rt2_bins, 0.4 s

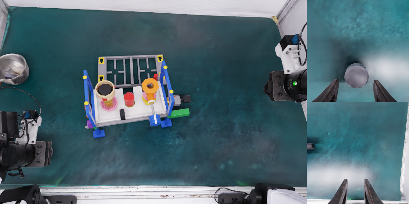R 271 -317 226, 41 0 -91, 0 -100 0, 27. L 156 322 38, 30 -1 -95, -1 -100 1, 52. Camera -14 21 724, 44 -5 -90, -2 -100 5

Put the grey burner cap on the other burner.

0 128 128 128 128 128 128 182 130 128 121 128 128 128 110
